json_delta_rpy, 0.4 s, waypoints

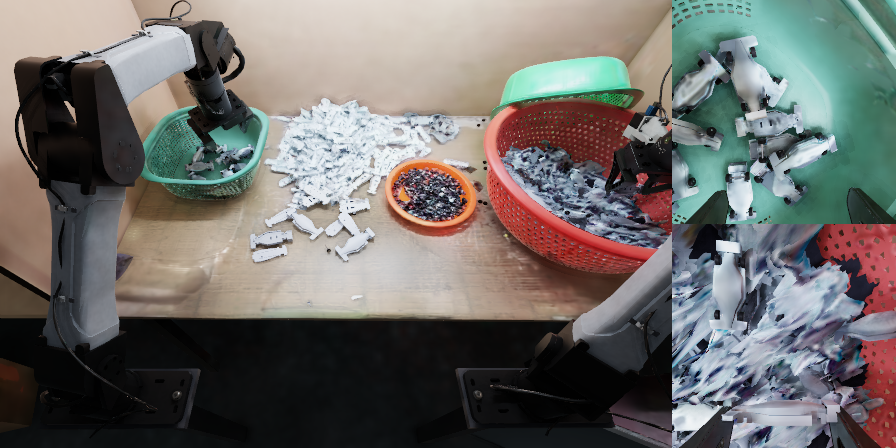R 340 -574 102, 15 -7 -99, -16 -99 5, 62. L 518 232 83, 27 5 -96, 63 -77 13, 75. Camera -84 -11 549, 60 0 -80, 0 -100 0

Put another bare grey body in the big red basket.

{"right": {"position": {"x": -4.0, "y": -23.0, "z": 12.7}, "rotation": {"roll": -3.7, "pitch": -0.7, "yaw": -1.6}, "grip": 0.59}, "left": {"position": {"x": 5.4, "y": 17.4, "z": -14.2}, "rotation": {"roll": 2.7, "pitch": 0.6, "yaw": 2.9}}}
